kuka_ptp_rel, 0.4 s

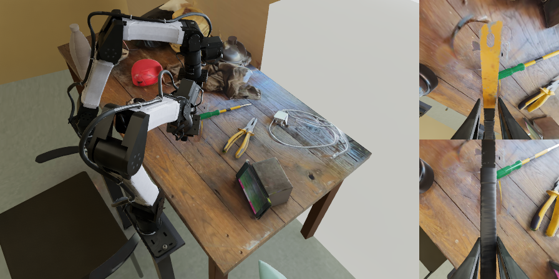R joints 32 78 47 -32 -8 -14, 255 -42 99, 31 36 -88, 74 -67 -1, 23. L joints -21 120 106 -77 0 -69, 372 88 115, -1 0 -100, 75 -66 -1, 25. Camera -117 -688 891, 39 54 -75, 81 -59 0

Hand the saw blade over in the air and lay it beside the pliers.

R: PTP_REL {A1 0.10, A2 -0.13, A3 -0.04, A4 0.01, A5 0.05, A6 0.22}
R: GRIP(0.0)
L: PTP_REL {A1 -0.01, A2 0.00, A3 0.03, A4 -0.01, A5 -0.01, A6 0.05}
L: GRIP(45.6)
